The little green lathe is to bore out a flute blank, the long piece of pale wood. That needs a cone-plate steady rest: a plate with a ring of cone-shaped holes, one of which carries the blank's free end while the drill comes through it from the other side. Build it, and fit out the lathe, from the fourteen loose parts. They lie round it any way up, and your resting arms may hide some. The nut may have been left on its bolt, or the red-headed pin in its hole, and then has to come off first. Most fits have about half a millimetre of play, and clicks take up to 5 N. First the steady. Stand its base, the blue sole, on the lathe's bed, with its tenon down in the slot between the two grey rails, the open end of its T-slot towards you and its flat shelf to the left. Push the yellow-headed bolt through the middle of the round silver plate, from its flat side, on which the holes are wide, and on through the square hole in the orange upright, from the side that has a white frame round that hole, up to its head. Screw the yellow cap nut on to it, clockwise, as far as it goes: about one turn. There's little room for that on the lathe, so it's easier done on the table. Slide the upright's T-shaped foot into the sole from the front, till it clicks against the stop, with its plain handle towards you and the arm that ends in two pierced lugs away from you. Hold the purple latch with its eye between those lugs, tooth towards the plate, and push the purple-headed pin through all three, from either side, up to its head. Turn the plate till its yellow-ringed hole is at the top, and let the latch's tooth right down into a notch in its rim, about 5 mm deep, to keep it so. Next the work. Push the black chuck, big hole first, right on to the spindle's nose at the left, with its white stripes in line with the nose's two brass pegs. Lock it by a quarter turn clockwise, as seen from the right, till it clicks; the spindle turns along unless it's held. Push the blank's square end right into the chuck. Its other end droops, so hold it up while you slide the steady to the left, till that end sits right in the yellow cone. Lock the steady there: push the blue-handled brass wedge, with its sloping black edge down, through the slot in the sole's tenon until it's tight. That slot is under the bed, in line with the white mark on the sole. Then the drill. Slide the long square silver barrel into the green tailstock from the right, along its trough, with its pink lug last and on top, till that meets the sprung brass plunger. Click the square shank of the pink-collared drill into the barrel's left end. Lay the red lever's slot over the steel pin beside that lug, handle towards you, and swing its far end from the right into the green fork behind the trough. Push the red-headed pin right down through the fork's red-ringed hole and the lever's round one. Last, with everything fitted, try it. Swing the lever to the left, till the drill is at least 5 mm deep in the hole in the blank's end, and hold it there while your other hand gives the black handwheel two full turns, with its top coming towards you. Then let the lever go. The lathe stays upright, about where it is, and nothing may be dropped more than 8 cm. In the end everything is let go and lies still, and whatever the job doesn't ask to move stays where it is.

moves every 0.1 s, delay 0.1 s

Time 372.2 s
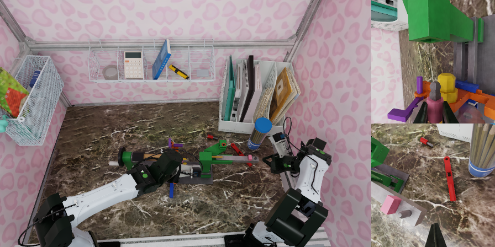C555 R581707346450573546585534540000 L497704345537568563496570428018

L506493504502501496490
L505493504501501496490
L504495503
L502496502
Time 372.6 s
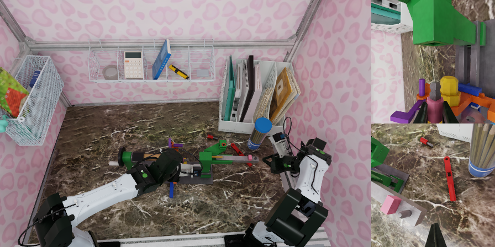C555 R581707346450573546585534540000 L498702346540566564497570429018

L502497500
L501498500
L501498500
L501498500
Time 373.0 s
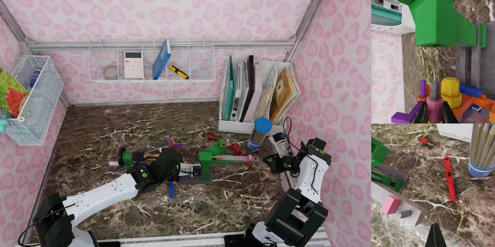C555 R581707346450573546585534540000 L498702346541566564497570429018

L501498500
L501498500
L501498500
L500498500
L501498500
L501498500
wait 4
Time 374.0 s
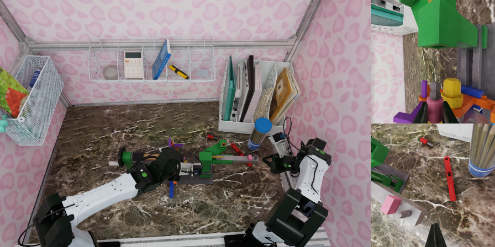C555 R581707346450573546585534540000 L498701347541565564498571429018

R496500500 L499505502
R492500501 L500508505
R489500501 L500510506
R487502501 L501511508
R487503502 L500509508
R487503503 L500509508
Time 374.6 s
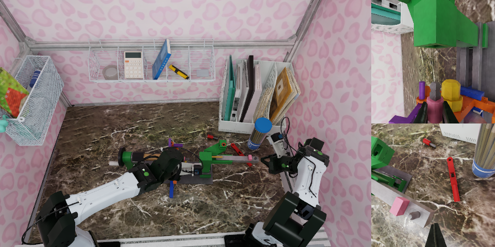C555 R578706346450573546585534539000 L499704348540566564498570429018

R488503503 L500509506
R487503503 L500510505
R487503502 L500510504
R488503502 L499511503
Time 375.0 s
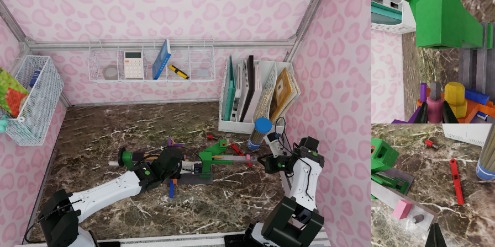C555 R575706346450573547586533539000 L499705350541565564498571429018

R490504502 L498510502
R491504503499499500500 L497509501
R490504503 L497509501
R491504502 L497509500
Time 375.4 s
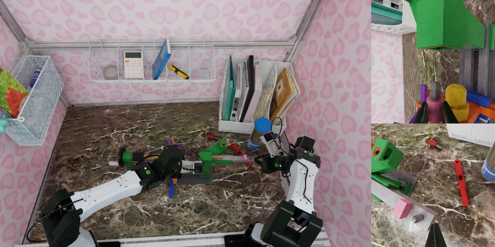C555 R572706346450573546586534539000 L500705350541565564499571430018

R492504501 L496509500
R496504501 L497510500
R498504502 L497508500
R498504502 L499505500
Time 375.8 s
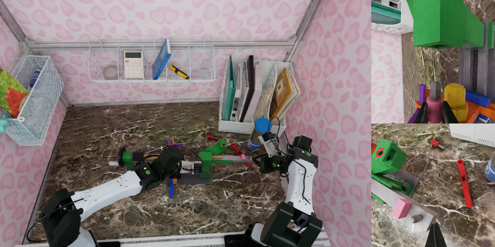C555 R570706346449573546585534539000 L499706351541565564498571429018

R498504502
R499503501
R500502501
hold
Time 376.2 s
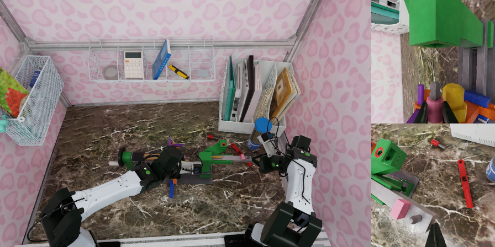C555 R570706346449573545585534540000 L499707351541565564498571429018

hold
R496501501
R491501501
R487500501
R486498502
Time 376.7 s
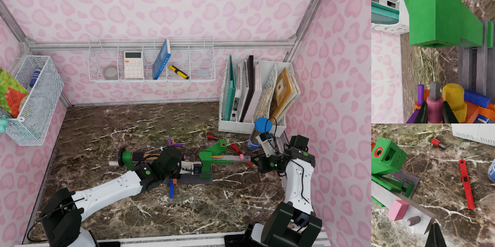C555 R568707346449574545585534540000 L499707351541565564498571429018

R489496502
R491497503
R493497502
R493498502
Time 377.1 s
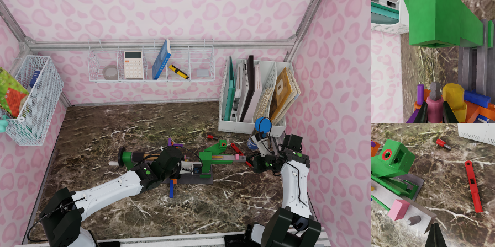C555 R564707347449574544585534540000 L499707351541565564498571429018

R492497502
R492497502
R495497502
R498497502
